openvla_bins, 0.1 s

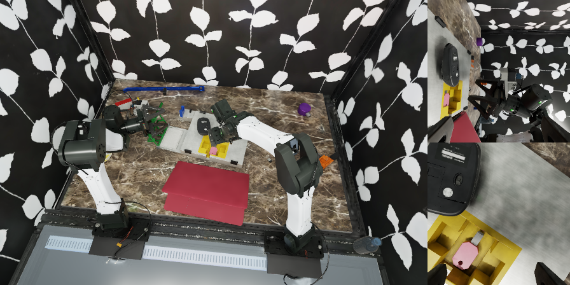R 36 -23 987, -15 15 98, 95 -24 18, 84. L -200 -95 939, 94 -26 20, 2 -55 -83, 84. Camera 909, 2 -54 -84

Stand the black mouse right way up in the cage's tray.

120 125 129 129 129 131 224 128 128 128 128 128 128 224
